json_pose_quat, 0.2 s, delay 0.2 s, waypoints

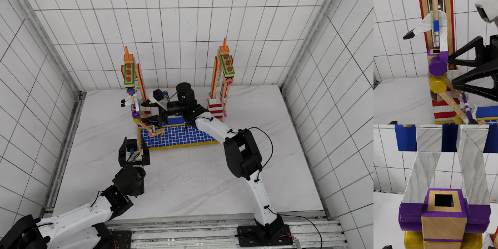R 436 147 222, -8 99 -9, 100 8 5, 77. L 299 171 241, 100 10 1, 10 -99 -10, 53. Camera -99 -2 933, 55 -2 -83, -4 -100 0
{"right": {"position": [0.436, 0.147, 0.222], "rotation": [0.485, -0.487, -0.554, -0.470], "gripper": 0.077}, "left": {"position": [0.299, 0.171, 0.241], "rotation": [0.072, -0.704, 0.002, -0.706], "gripper": 0.053}}

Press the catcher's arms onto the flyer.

{"right": {"position": [0.438, 0.169, 0.210], "rotation": [0.484, -0.500, -0.552, -0.459], "gripper": 0.078}, "left": {"position": [0.300, 0.171, 0.242], "rotation": [0.072, -0.702, 0.001, -0.709], "gripper": 0.054}}
